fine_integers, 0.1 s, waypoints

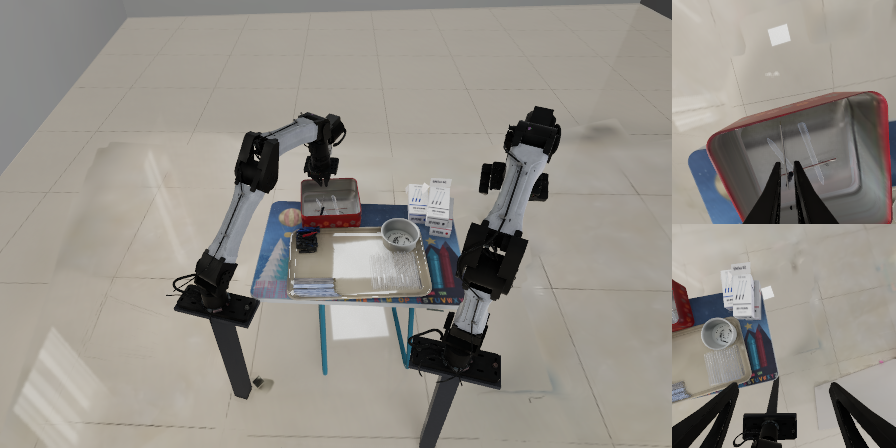R 275 -356 311, 49 -2 -87, 1 -100 2, 95. L 490 159 80, 21 -1 -98, 10 -99 3, 15. Camera -599 -182 953, 71 19 -68, 26 -96 0
27485,-35563,31122,30229,166,7830,9460,48958,15883,8007,31028,1565,3217,1476

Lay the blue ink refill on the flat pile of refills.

27485,-35559,31131,30229,170,7835,9460,49511,16233,4457,31143,2574,3348,1436
